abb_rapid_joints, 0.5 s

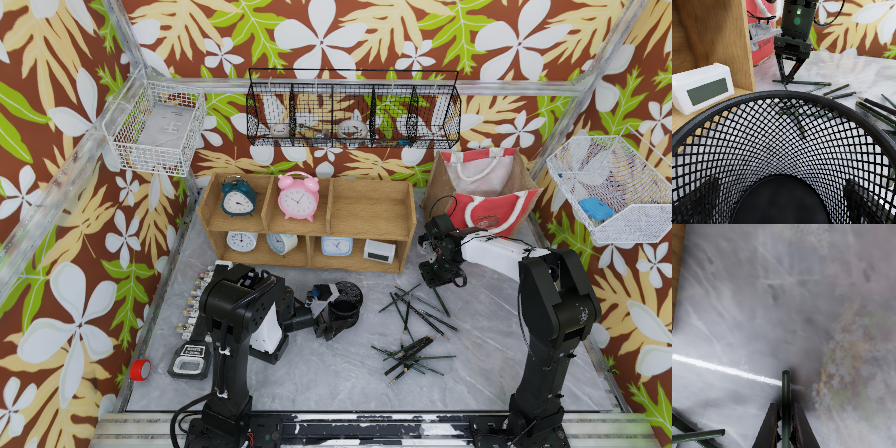R joints 17 112 75 -42 0 1, 374 -185 14, 15 5 -99, 29 -96 0, 11. L joints -20 117 20 81 48 12, 282 66 46, 34 -92 -19, -94 -35 1, 83. Camera -124 97 872, 64 -1 -77, 0 -100 1
T_ROB_R: MoveAbsJ [17.4,112.3,74.7,-42.3,0.1,1.1], vmax, fine, tool0;
T_ROB_R: g_MoveTo 10.7;
T_ROB_L: MoveAbsJ [-20.5,117.4,19.9,81.0,47.7,12.0], vmax, fine, tool0;
T_ROB_L: g_MoveTo 83.4;

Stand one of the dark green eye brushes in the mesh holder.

T_ROB_R: MoveAbsJ [17.5,109.5,79.2,-49.6,0.2,1.1], vmax, fine, tool0;
T_ROB_R: g_MoveTo 0.0;
T_ROB_L: g_MoveTo 77.5;
